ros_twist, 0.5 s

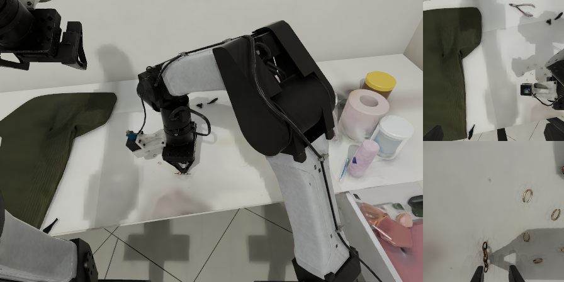R 291 52 25, -1 -2 -100, 100 -3 -1, 24. L 279 243 305, 48 -1 -88, -1 -100 0, 94. Camera -130 -22 560, 68 1 -73, 1 -100 -1

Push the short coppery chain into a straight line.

right_twist: {linear: {x: -0.011, y: 0.001, z: -0.030}, angular: {x: 0.00, y: 0.00, z: 0.00}}
right_gripper: {position: 0.024}
left_twist: {linear: {x: 0.000, y: 0.000, z: 0.000}, angular: {x: 0.00, y: 0.00, z: 0.00}}
left_gripper: {position: 0.095}
